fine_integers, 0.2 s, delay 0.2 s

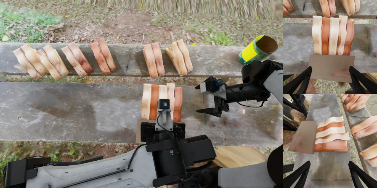R 293 -267 115, 3 74 -67, 100 -5 0, 93. L 187 -118 122, 54 -2 -84, 0 -100 2, 91. Camera 114 -57 630, 35 2 -94, 4 -100 -1
29287,-26739,11461,-17741,-16834,-7872,9312,18747,-11769,12191,29977,132,8728,9141

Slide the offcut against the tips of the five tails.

29283,-26737,11463,-17750,-16843,-7847,9378,16804,-12547,11372,30267,-843,7841,9176
